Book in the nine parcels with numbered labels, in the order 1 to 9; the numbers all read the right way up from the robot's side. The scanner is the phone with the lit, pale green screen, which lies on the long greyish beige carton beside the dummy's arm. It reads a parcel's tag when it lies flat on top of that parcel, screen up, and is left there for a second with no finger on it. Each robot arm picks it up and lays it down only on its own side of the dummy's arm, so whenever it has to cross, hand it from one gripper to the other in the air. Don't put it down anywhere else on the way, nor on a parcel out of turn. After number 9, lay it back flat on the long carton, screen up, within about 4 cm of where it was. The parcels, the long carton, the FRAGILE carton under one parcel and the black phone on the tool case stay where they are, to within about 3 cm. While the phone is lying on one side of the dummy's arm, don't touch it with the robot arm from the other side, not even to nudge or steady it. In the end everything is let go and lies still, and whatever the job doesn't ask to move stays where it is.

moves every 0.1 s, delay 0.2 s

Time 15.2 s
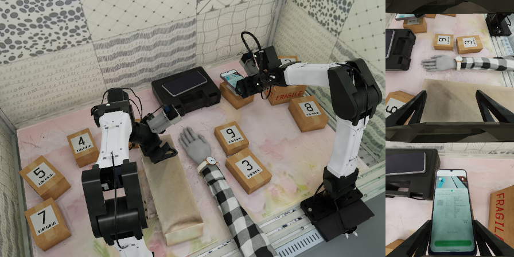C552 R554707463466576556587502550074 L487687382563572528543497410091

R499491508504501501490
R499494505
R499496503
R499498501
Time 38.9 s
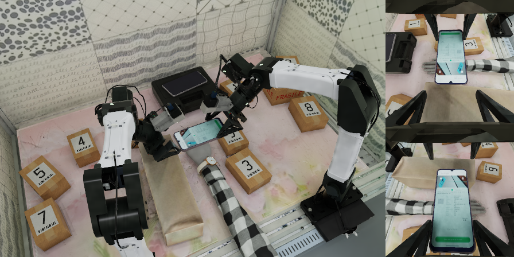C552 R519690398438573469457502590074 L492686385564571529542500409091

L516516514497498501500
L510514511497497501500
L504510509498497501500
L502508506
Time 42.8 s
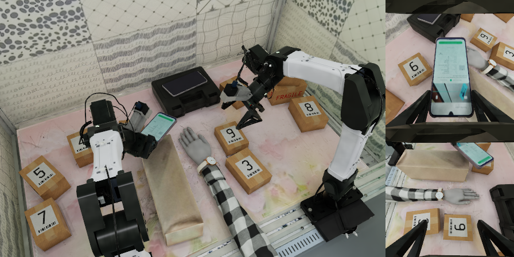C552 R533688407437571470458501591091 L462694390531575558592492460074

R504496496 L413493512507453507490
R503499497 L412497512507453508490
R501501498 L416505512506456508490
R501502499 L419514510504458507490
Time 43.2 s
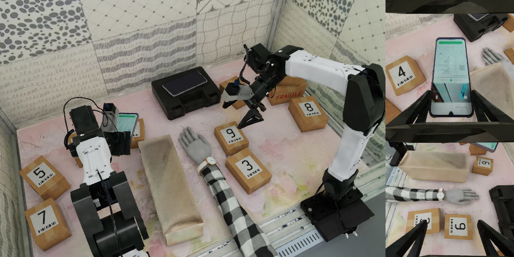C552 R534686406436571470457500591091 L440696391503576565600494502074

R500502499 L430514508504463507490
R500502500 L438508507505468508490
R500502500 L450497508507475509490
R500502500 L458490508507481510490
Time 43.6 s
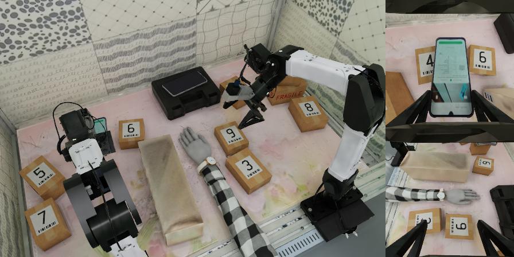C552 R534686405437571470457501590091 L424706392482579559594495535074

R500502500 L467485508507486510490
R500502500 L473483508506490509490
R500502500 L477482507506492509490
L478482507506493509490
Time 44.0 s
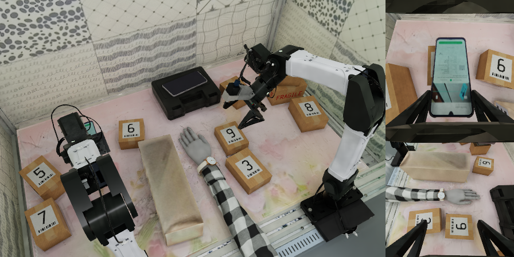C552 R534686405437571469457501590091 L419708392475578557589496545074

L478482508506494509490
L479482508506494509490
L481483507505495508490
L485485506505496507490
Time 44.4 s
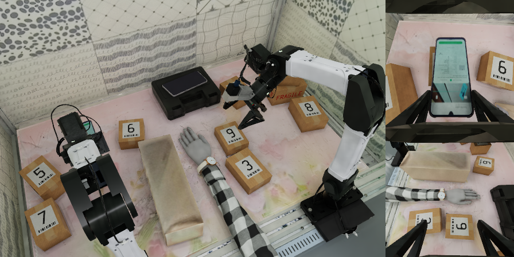C552 R535686405437571469457501590091 L417707392473577558589497546074

L490488505504497505490
L494493504502499503490
L498496502
hold
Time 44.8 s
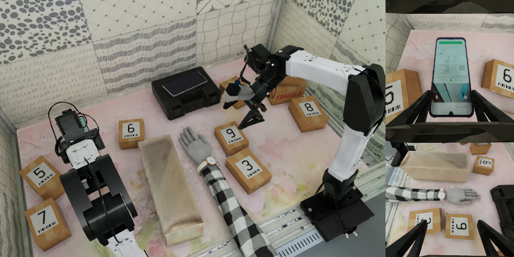C552 R535686405437571469457501590091 L413704394466573559587501550074

hold
L502502499
L502502499
L502502499
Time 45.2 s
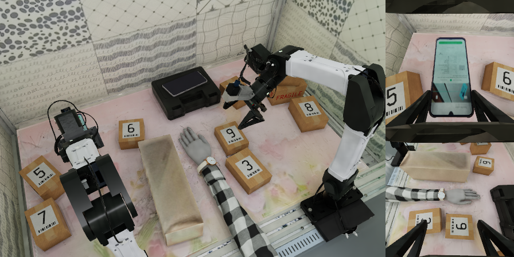C552 R534686405437571469457501590091 L413703394465572560587501550074

L502502499
L502502499
L502502499
L502502499
L502502499
L501502499
L501502499
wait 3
L500507499
L500514499
L500522499
L501529499
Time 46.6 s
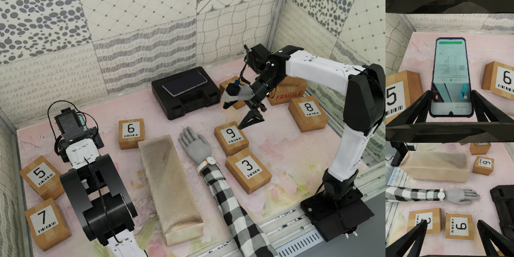C552 R534686405437571469457501590091 L413703394466573559587501550074

L501529499
L500525500
L499515501
L499508502503500501490
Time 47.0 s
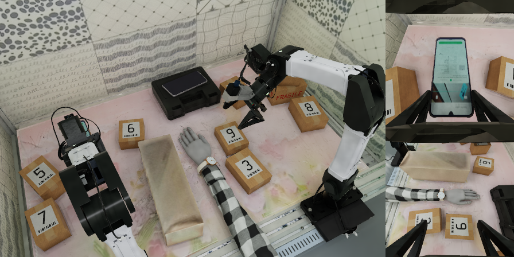C552 R534686405437571469457501590091 L414712393467575557587501550074

L499504501
L499504501
L500505499
L501506498
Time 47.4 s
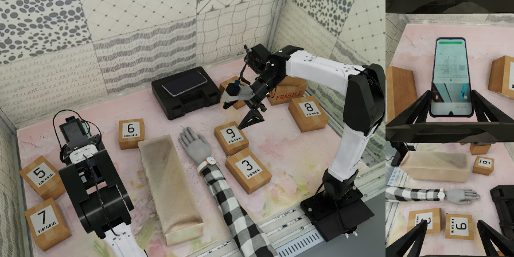C552 R534686405437571469457501590091 L413713394466573559587501550074

L501506498500500500518
L501506498500500500518
L501505498500500500517
L503509495
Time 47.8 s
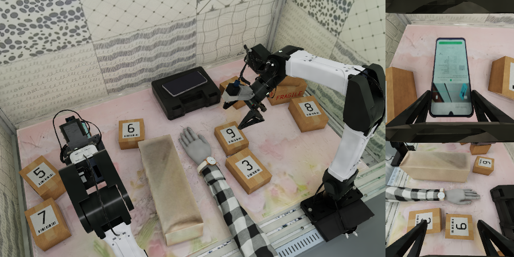C552 R534686405437571469457501590091 L412712395465571560587501550090

L505512493496500497500
L504510493496500497500
L503508495497500498500
L503507495497500498500
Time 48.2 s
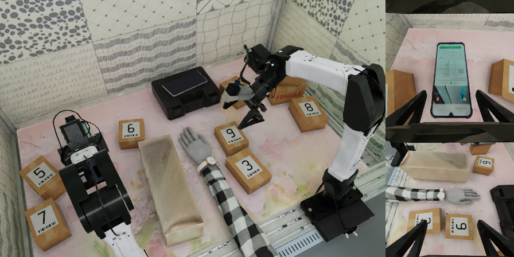C552 R534686405437571469457501590091 L412712395464571561587501550091

L503506496497500498500
L502505497
L501503499
hold
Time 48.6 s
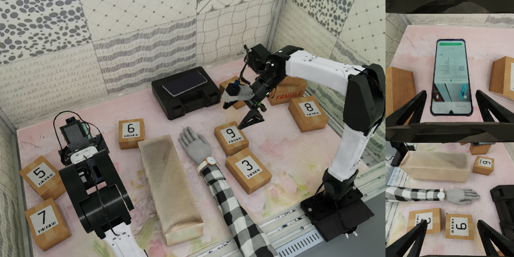C552 R534686405437571469457501590091 L413714394465573559587501550091

hold
hold
L499498501
L499498502
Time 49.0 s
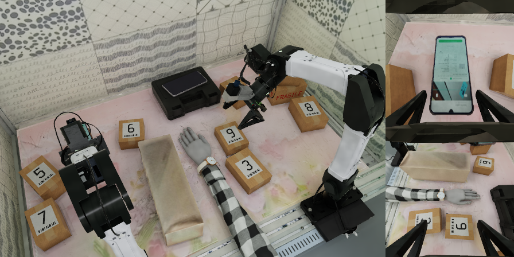C552 R534686405437571469457501590091 L413715393466574559587501550091

L499498502
L499498502
L499497502
L499497501
L499497502
L499497501
L499497501
L499497501
L499497501
L500497501
L499497501
L500498501
L500498501
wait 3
L500499501501500500460
L500499501501500500460
L500499501501500500460
L500499500501500501460
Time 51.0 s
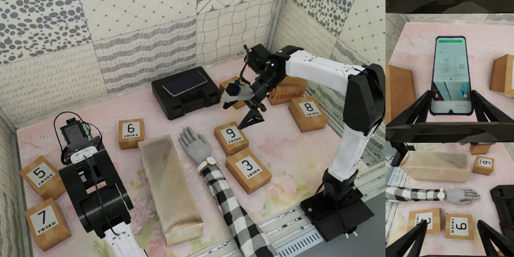C552 R534686405437571469457501590091 L413714394466574559587501550074

L500499501501500501460
L499491500
L499484499
L492469491500498500490
L485454483500497500490
L469448464501493501490
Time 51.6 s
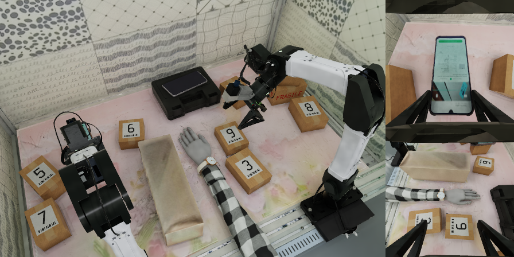C552 R534686405437571469457501590091 L413714393467574558587500550074

L456446452503490503490
L452458446503490503490
L455471447501491503490
L466483459501495503490
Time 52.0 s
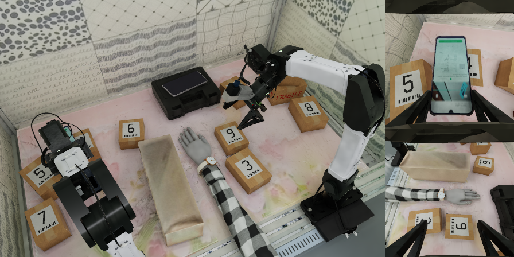C552 R534686405437571469457501590091 L401703378461575553580499560074

L474488469501497503490
L484488483503500503490
L490489490503501504490
L497489499503503504490
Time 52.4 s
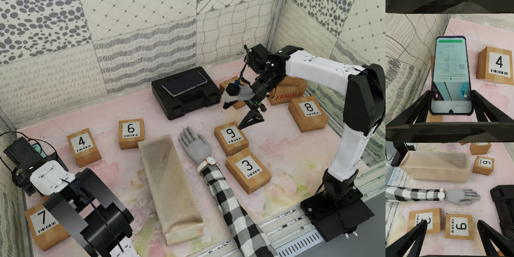C552 R534686405437571469457501590091 L389703365457577547573500568074

L499489501503503504490
L500489502503503504490
L500489502503502504490
L499488502503502504490
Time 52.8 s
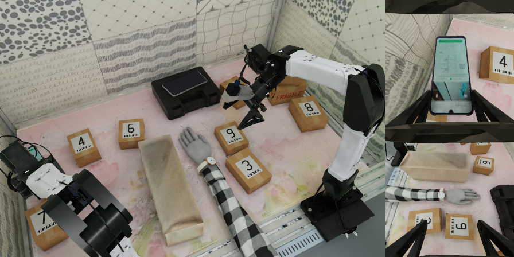C552 R534686405437571469457501590091 L389703364457577548574499567074

L499488502503502504490
L498487502503501504490
L498488502503501504490
L497491502502500503490
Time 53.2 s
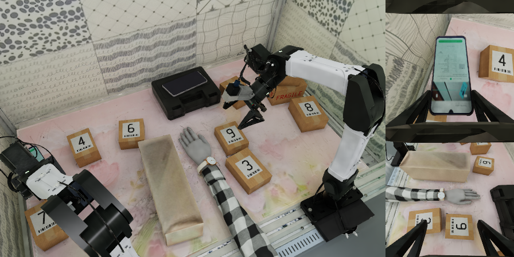C552 R534686405437571469457501590091 L389703364458576549575499567074

L498496502
hold
hold
hold
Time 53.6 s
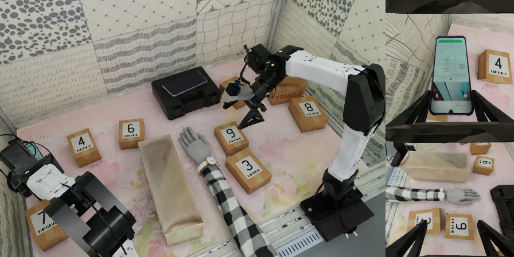C552 R534686405437571469457501590091 L389700364455574550575500566074

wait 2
L500508500
L500514500
L500523500
L500530500
L499530500
L499529501
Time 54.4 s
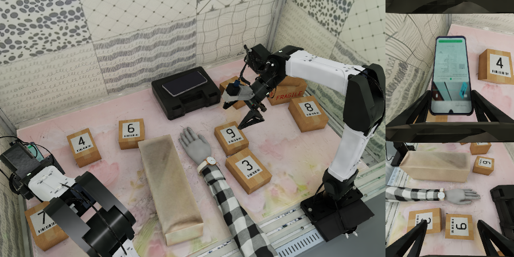C552 R534686405437571469457501590091 L389703364455573551575500566074

L499523501
L498517501
L498513501
L499512501
